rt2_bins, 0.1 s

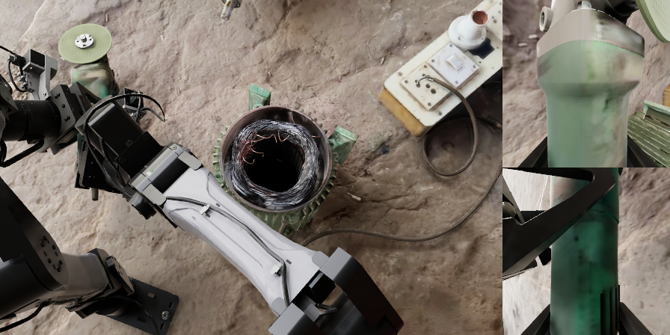R 168 308 115, 1 67 -75, 29 -72 -63, 57. L 247 363 93, 52 -33 -79, 52 -61 60, 61. Camera 44 10 815, 28 11 -95, 35 -94 0

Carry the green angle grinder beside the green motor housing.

0 127 129 117 129 127 128 212 126 128 114 128 129 129 198
